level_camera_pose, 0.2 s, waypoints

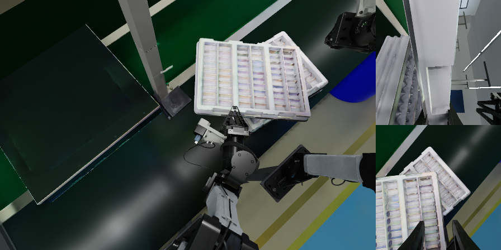R 372 432 337, 7 89 44, 99 0 -16, 38. L 137 571 199, 9 7 99, 7 -100 6, 21. Camera 733, 0 96 26, 100 0 0
R593608334507589544599500484038 L534643300509507599507400506021

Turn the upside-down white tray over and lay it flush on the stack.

L536646297513508599504400508000
